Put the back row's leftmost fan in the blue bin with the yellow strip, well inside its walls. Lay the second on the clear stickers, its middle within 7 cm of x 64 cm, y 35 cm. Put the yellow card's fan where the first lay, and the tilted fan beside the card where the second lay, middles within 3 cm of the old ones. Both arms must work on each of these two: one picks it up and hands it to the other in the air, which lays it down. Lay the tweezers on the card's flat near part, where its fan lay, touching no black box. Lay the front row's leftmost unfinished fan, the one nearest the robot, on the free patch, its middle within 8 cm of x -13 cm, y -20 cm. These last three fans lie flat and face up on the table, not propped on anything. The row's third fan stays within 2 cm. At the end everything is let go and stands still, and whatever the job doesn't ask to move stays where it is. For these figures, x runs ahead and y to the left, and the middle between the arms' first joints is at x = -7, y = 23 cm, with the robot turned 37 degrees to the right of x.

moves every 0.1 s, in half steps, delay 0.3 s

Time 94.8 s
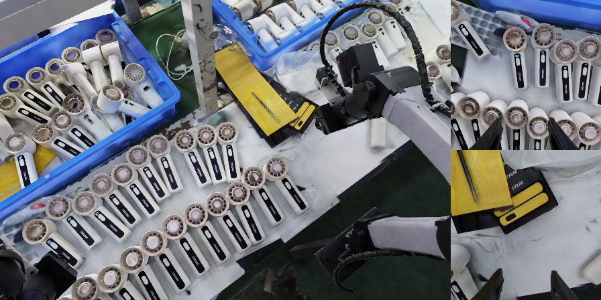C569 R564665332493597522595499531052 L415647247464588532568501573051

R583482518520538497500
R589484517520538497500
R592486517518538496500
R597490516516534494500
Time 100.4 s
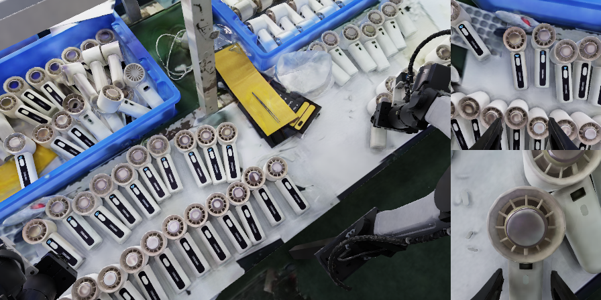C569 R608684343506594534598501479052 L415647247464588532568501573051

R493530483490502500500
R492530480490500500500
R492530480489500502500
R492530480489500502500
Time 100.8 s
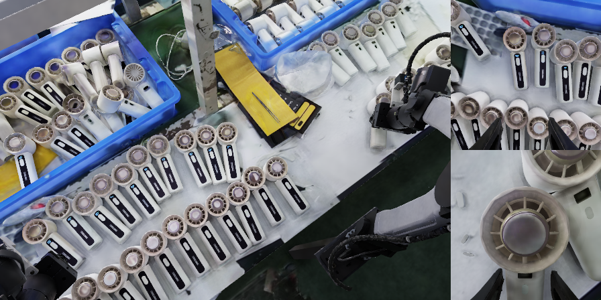C569 R608686343507593535598501479052 L415647247464588532568501573051

R493526483492500501500
R495518487494500501500
R497506493
hold
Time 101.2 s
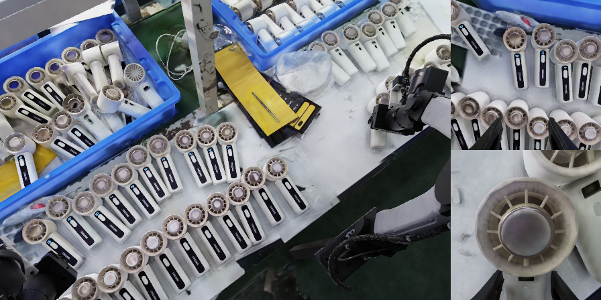C569 R608688342506594533598501479052 L415647247464588532568501573051

hold
hold
R500500500500500500472
R500500500500500500472
R500500500500500500485
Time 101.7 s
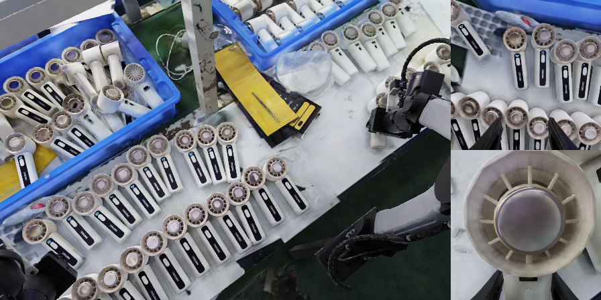C569 R607689341506595531598501479052 L415647247464588532568501573051

R500500500500500500486
R500500500500500500486
R500500500500500500486
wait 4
R495468494
R491436489
R467420471504486501490
R449408468513472499490
R433426467520458500490
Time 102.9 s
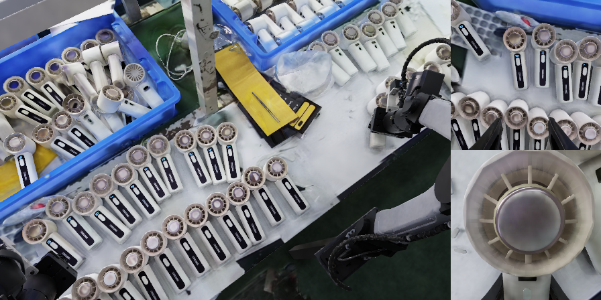C569 R607689339506596529598500479039 L415647247464588532568501573051

R422460458518450503490
R418486453514446505490
R419488459516444504490
R418480466522444504490
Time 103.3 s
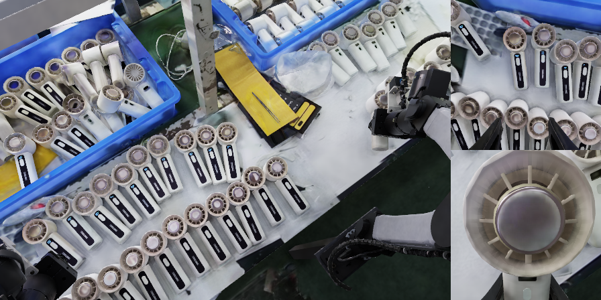C569 R598678333502593536600500493039 L415647247464588532568501573051

R418476470526442504490
R426492476518448503490
R437508482510456500490
R448516487504464498490
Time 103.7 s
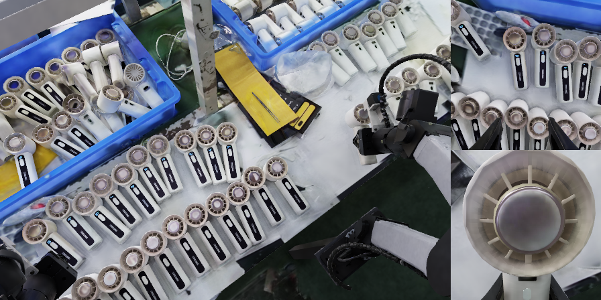C569 R587679325492592539599502515039 L415647247464588532568501573051

R467504498506476499490
R483502510506486499490
R493506517504492498490
R494512515500492497490
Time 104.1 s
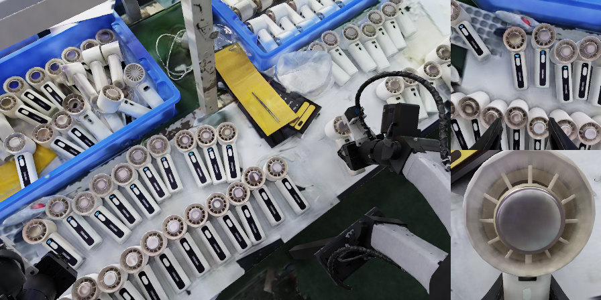C569 R577683319484592535593502536039 L415647247464588532568501573051

R495508514501494496490
R497504515502496497490
R498502516505496496490
R498504516502498497490
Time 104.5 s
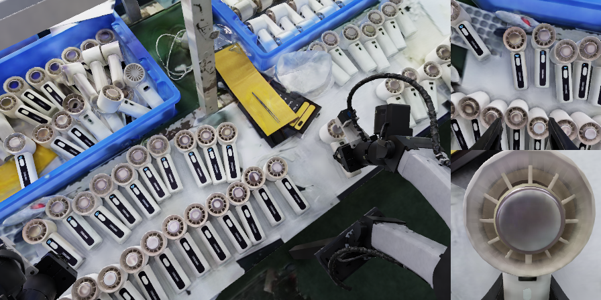C569 R576687319484594531592503538039 L415647247464588532568501573051

R499506514501498496490
R498508513
R499500514
R501498513
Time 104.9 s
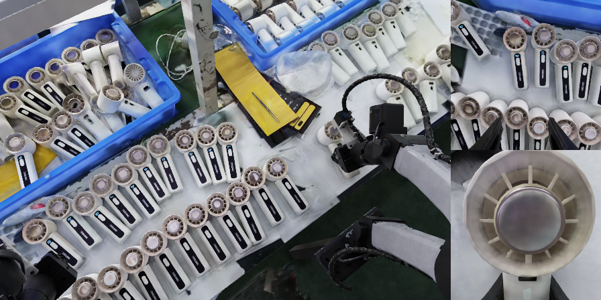C569 R576689319486595528592502540039 L415647247464588532568501573051

R500498510
R500498510
R500498510
R500498510
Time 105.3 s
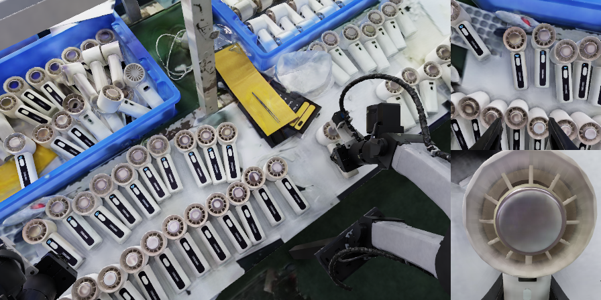C569 R576689319486595528592501540039 L415647247464588532568501573051

R500498510
R500498510
R501498508
R500498507
R500498507
R500498507
R500498507
R500498507
R501498506
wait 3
R500498500497500500515
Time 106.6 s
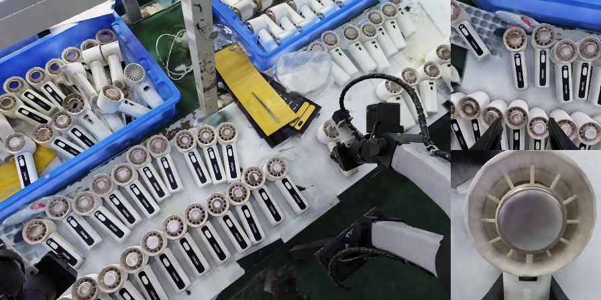C569 R576689320487595530592500540039 L415647247464588532568501573051

R498498499497500500515
R498498499497500500512
R499496494
R499496494
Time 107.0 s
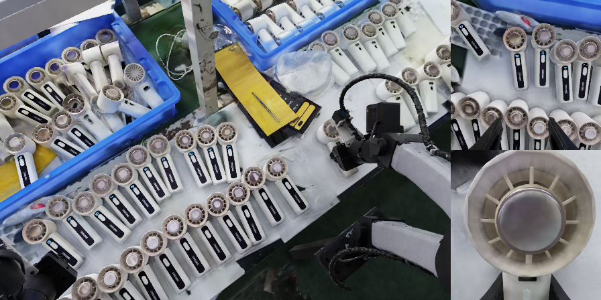C569 R576689321487594530592500540046 L415647247464588532568501573051

R499496494
R498496496
R500498497
R503466490
R504434484
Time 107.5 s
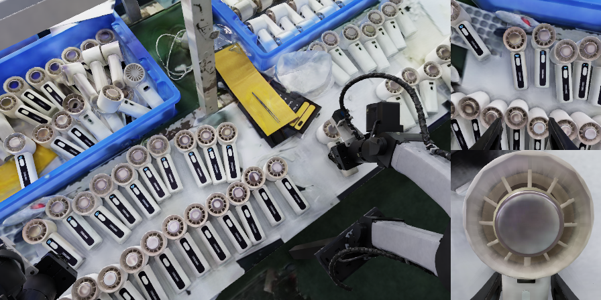C569 R576689321487595530592500540052 L415647247464588532568501573051

R506398482
R506384477
R500386476496500502500
R492390477492498504500
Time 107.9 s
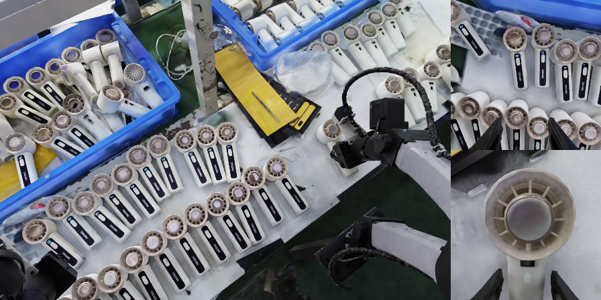C569 R576682321487594531592500540052 L415647247464588532568501573051

R483392490492498504500
R476392502494500505500
R473402507495500506500
R474414509494502505500
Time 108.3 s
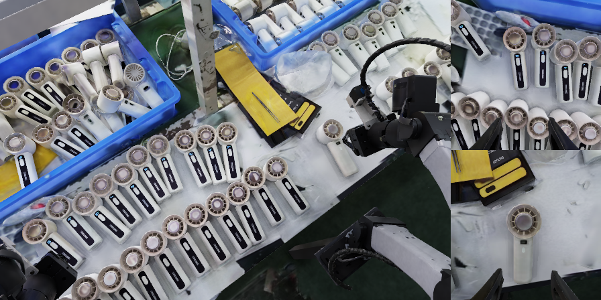C569 R576658323487592536592497540052 L415647247464588532568501573051

R484452498492504504500
R491486491490504503500
R498510486489504502500
R500512490492504501500
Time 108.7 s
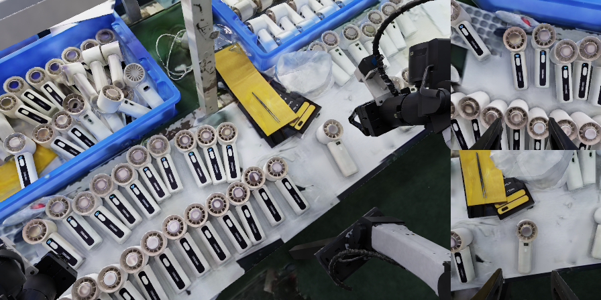C569 R572640327484591539591498542052 L415647247464588532568501573051

R500510497
R500506500
R499506502
R500504500
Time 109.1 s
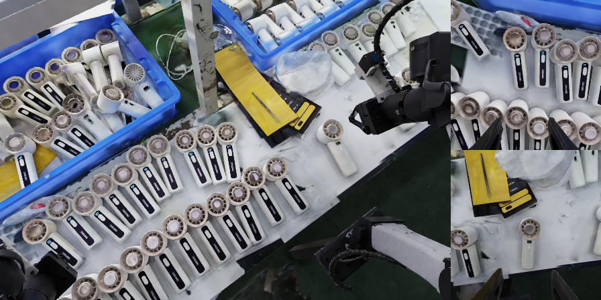C569 R572641325484592536591500541052 L415647247464588532568501573051

R500504500
hold
hold
hold
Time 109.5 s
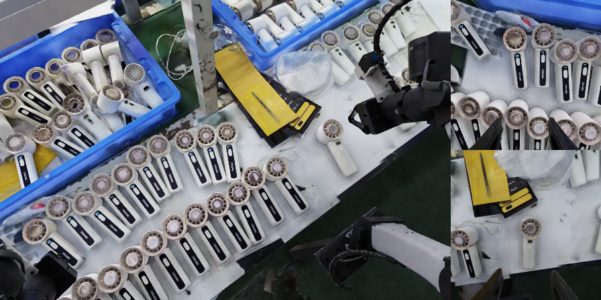C569 R571641325484592535592501540052 L415647247464588532568501573051

hold
hold
hold
hold
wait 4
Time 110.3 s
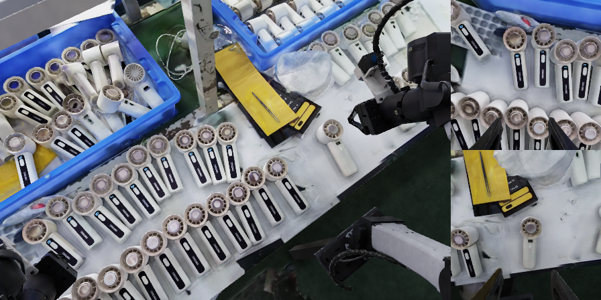C569 R571642325484592535592501540052 L415647247464588532568501573051

hold
hold
hold
hold
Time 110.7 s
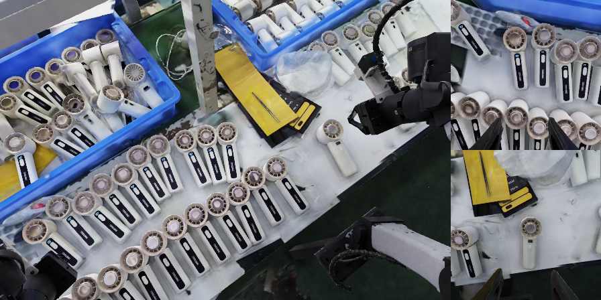C569 R571642325484592535592501540052 L415647247464588532568501573051

done
